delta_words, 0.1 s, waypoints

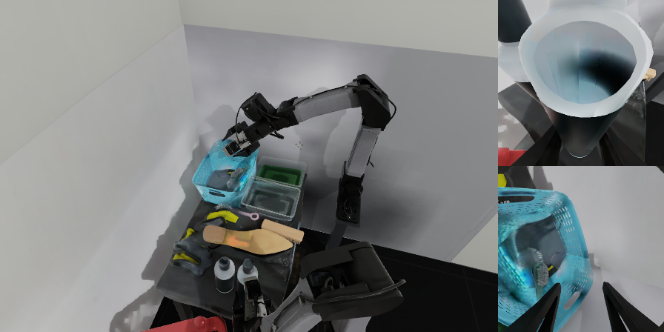R -63 659 792, -73 67 16, -55 -70 45, 62. L -4 770 327, -23 31 92, 97 4 23, 47. Camera 821, 0 69 73, 100 0 0

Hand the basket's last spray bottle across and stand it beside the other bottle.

R right 17 down 33 away 11 tipnear 3 cw 3 tipright 19 open 1 L right 28 down 2 away 6 tipaway 4 tipright 7 close 42
